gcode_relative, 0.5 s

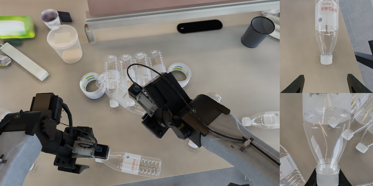R 271 -49 129, 31 27 -91, 68 -74 2, 30. L 194 149 96, -14 -38 -92, -95 30 2, 74. Camera 101 10 700, 40 -6 -91, -14 -99 0

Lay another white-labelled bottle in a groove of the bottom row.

T1 G91 G1 X58.7 Y16.1 Z34.1 A1.7 B-0.3 C-28.2 S14.6
T2 G91 G1 X0.3 Y0.1 Z0.0 A0.0 B0.0 C0.0 S74.3
